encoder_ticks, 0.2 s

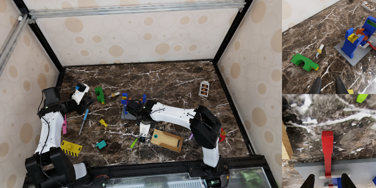R joints 55 112 83 -54 14 -110, 256 -9 58, 24 -5 -97, 27 96 2, 39. L joints 17 77 57 -35 51 48, 338 273 201, 57 -63 -52, -74 -67 1, 23. Camera -113 46 927, 54 -4 -84, -7 -100 0
2678,3327,2992,1431,2202,796,39,2239,2925,2692,1653,2627,2595,23

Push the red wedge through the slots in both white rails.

2686,3340,2978,1453,2216,801,40,2239,2925,2692,1653,2627,2595,23
